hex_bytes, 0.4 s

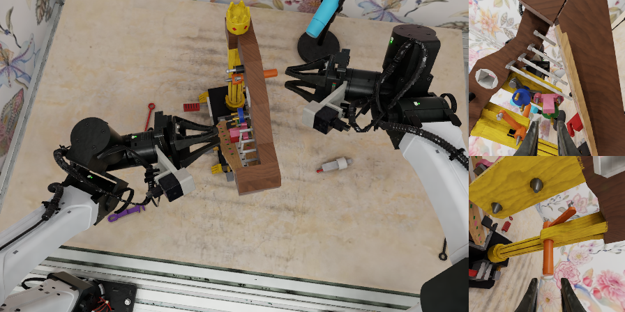R 100 518 278, -94 22 26, -7 -89 46, 23. L -41 530 173, 98 0 18, 9 86 -50, 19. Camera 764, -1 97 25, 100 1 0

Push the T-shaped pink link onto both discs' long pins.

800800800800800800C088018027FA800807804CC7
